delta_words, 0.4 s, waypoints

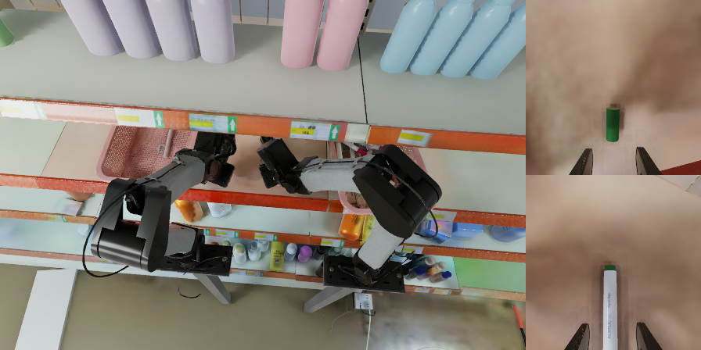R 41 799 464, -18 78 60, 92 -9 39, 39. L -117 801 446, 9 91 41, 92 8 -38, 36. Camera 844, 1 88 48, 100 -1 0

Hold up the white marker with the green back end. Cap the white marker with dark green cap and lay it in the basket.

R left 5 down 13 away 8 tipaway 0 open 1 L left 1 down 15 away 6 cw 2 open 1
